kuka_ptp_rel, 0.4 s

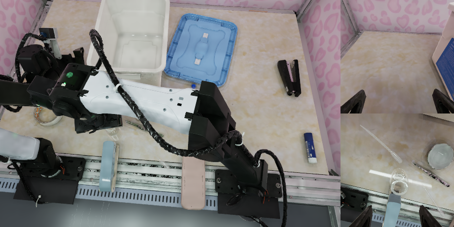R joints 79 127 122 -80 9 63, 112 130 134, 16 7 -98, 26 -97 -3, 67. L joints 4 84 20 44 2 -2, 382 322 100, 94 2 -35, 4 -100 5, 95. Camera -99 -71 704, 41 3 -91, 8 -100 0

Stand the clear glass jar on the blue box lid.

R: PTP_REL {A1 0.11, A2 0.09, A3 0.15, A4 -0.24, A5 0.20, A6 -0.18}
R: GRIP(65.6)
